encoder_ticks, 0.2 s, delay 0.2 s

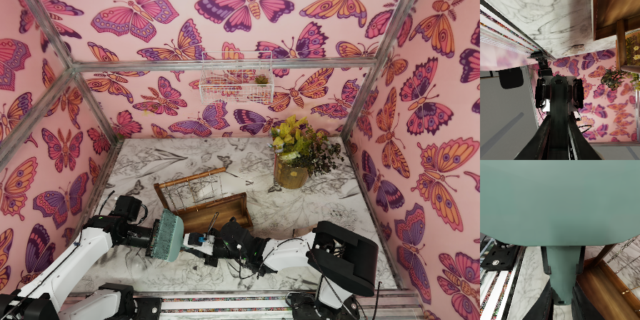R joints 66 93 34 41 -15 -15, 147 108 147, 16 94 -29, 98 -12 16, 21. L joints -7 62 36 -54 70 -90, 144 125 183, -7 -94 -32, 98 -12 16, 23. Camera -121 -51 885, 63 0 -77, -2 -100 -1
2795,3105,2439,2518,1877,1882,21,1966,2755,2455,1431,2848,1019,23

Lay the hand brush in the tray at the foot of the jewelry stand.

2799,3107,2434,2533,1885,1890,0,1967,2753,2455,1424,2845,1019,48
